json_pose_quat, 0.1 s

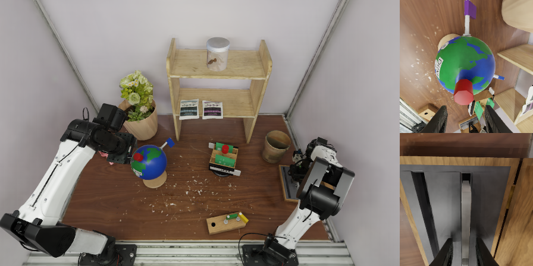R 292 -487 33, 1 -1 -100, -10 -100 0, 26. L 284 206 272, 34 -18 -92, 91 -17 37, 47. Camera -125 -42 883, 64 0 -77, 0 -100 0
{"right": {"position": [0.292, -0.487, 0.033], "rotation": [0.002, 0.999, -0.048, 0.004], "gripper": 0.026}, "left": {"position": [0.284, 0.206, 0.272], "rotation": [0.181, 0.761, 0.618, 0.076], "gripper": 0.047}}

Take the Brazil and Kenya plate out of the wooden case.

{"right": {"position": [0.291, -0.488, 0.031], "rotation": [0.005, 0.999, -0.048, 0.002], "gripper": 0.022}, "left": {"gripper": 0.048}}
